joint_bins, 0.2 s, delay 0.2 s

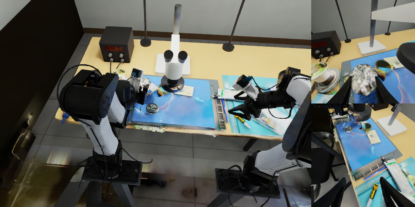R joints -19 77 49 -56 -46 -83, 252 -197 121, 31 66 -68, 91 -41 2, 76. L joints -5 90 11 64 11 7, 353 175 88, 93 -28 -25, -30 -95 -7, 50. Camera -236 63 722, 61 5 -79, 9 -100 0

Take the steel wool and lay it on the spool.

128 128 128 128 128 128 204 128 142 152 125 96 118 118
